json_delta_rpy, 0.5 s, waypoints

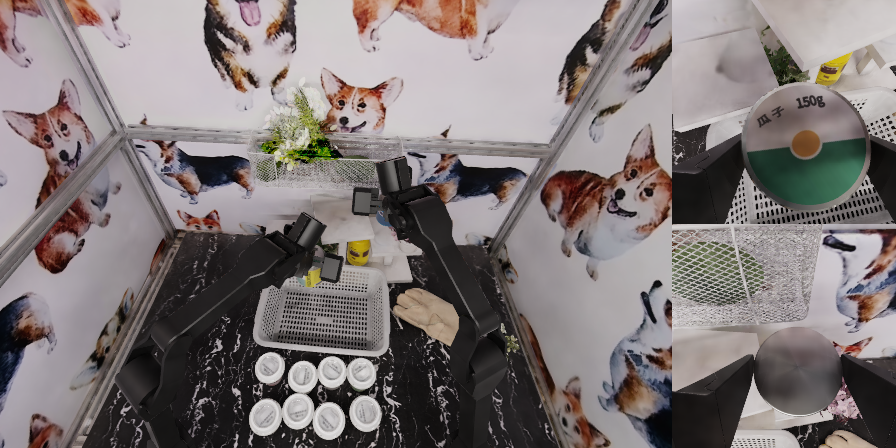R 490 -150 374, 83 -7 -55, -8 -100 0, 58. L 395 46 252, 64 -16 -75, -25 -97 0, 69. Camera -91 -11 893, 69 -1 -72, 1 -100 3

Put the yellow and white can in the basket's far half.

{"right": {"position": {"x": 0.1, "y": -0.5, "z": 0.1}, "rotation": {"roll": 0.0, "pitch": 0.0, "yaw": -0.1}, "grip": 0.55}, "left": {"position": {"x": 16.9, "y": -8.0, "z": -109.6}, "rotation": {"roll": -0.1, "pitch": -0.1, "yaw": -1.3}, "grip": 0.68}}
